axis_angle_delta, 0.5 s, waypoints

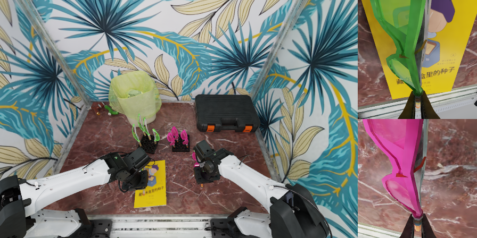R 186 -180 60, 2 13 -99, 15 -98 -13, 9. L 153 85 73, -4 -24 -97, 6 -97 23, 10. Camera -33 -62 793, 62 -2 -79, -1 -100 1

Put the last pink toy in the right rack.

right position: 7.4 -1.8 2.9; rotation: 0.48 -0.87 0.08 23.6; gripper: 0.0
left position: 5.6 -0.8 3.1; rotation: -0.59 -0.73 -0.34 28.9; gripper: 0.0
